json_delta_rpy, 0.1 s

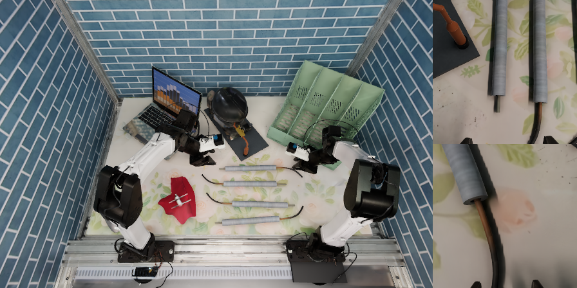R 335 -288 52, 19 46 -86, 94 -35 3, 34. L 319 64 150, 2 -65 -76, -100 -5 2, 48. Camera -90 36 935, 51 1 -86, 0 -100 -2

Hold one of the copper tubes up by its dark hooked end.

{"right": {"position": {"x": 0.2, "y": 1.8, "z": -2.7}, "grip": 0.36}}
